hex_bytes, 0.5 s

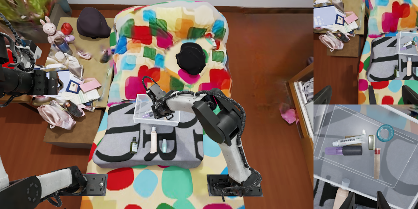R 29 842 380, -7 97 25, 95 -1 31, 30. L -349 471 306, 0 88 48, 100 -1 0, 94. Camera 964, 1 89 45, 100 -1 0

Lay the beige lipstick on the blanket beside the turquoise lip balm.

87C9308BC8417C872AB07800800800800800800000
